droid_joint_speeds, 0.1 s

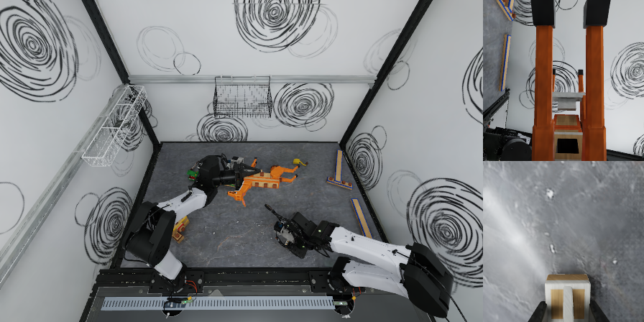R joints 48 64 28 -39 -3 -9, 129 -151 22, 14 21 -97, 84 -54 0, 30. L joints -25 92 52 36 58 -101, 319 -1 265, 12 -99 -2, 24 1 97, 32. Camera -126 65 886, 64 -1 -77, 0 -100 1

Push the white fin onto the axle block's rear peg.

[-0.08, -0.22, 0.33, -0.38, -0.14, 0.27, 0.80, 0.00, 0.00, 0.00, 0.00, 0.00, 0.00, 0.81]
